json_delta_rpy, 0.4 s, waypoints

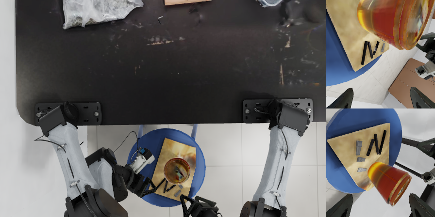R -309 -60 -173, 46 57 -68, 26 65 71, 82. L -256 94 -167, -42 -60 -69, -26 -65 72, 82. Camera 6 -18 874, 1 5 -100, -2 -100 -5

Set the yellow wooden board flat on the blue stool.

{"right": {"position": {"x": -12.7, "y": 0.7, "z": 17.2}, "rotation": {"roll": 3.8, "pitch": 2.1, "yaw": 0.6}, "grip": 0.90}, "left": {"position": {"x": 13.5, "y": 0.4, "z": 7.7}, "rotation": {"roll": 0.1, "pitch": 0.5, "yaw": 3.0}, "grip": 0.90}}
